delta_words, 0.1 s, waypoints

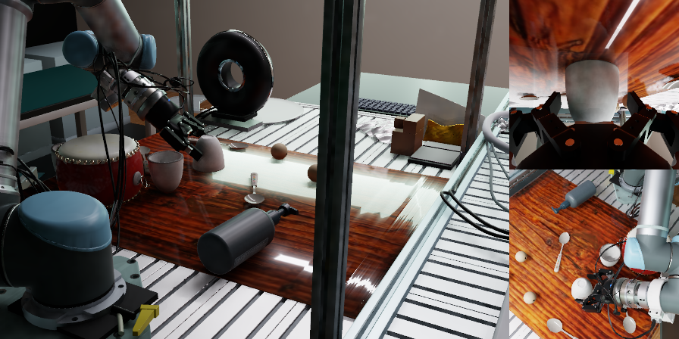R -110 471 1316, 76 62 -19, 25 0 97, 89. Camera 507, 0 37 93, 100 0 0

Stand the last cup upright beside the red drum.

R down 5 tipaway 0
